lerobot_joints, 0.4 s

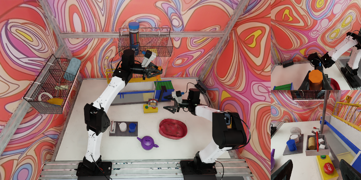R joints 0 97 49 15 -78 -33, 351 -138 189, 17 98 -13, 99 -17 0, 79. L joints -27 120 126 -8 72 -1, 389 -73 433, -16 -99 -1, -99 16 5, 17. Camera -118 65 891, 64 -1 -77, -1 -100 0
{"right_j1.pos": 0.5, "right_j2.pos": 97.0, "right_j3.pos": 49.0, "right_j4.pos": 14.7, "right_j5.pos": -77.9, "right_j6.pos": -32.7, "right_grip.pos": 86, "left_j1.pos": -27.4, "left_j2.pos": 119.9, "left_j3.pos": 125.5, "left_j4.pos": -7.5, "left_j5.pos": 72.1, "left_j6.pos": -0.8, "left_grip.pos": 19}

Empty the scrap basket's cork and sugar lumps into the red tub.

{"right_j1.pos": 0.5, "right_j2.pos": 97.0, "right_j3.pos": 49.1, "right_j4.pos": 14.7, "right_j5.pos": -77.9, "right_j6.pos": -32.7, "right_grip.pos": 87, "left_j1.pos": -27.6, "left_j2.pos": 118.7, "left_j3.pos": 127.5, "left_j4.pos": -9.8, "left_j5.pos": 72.9, "left_j6.pos": 1.3, "left_grip.pos": 0}
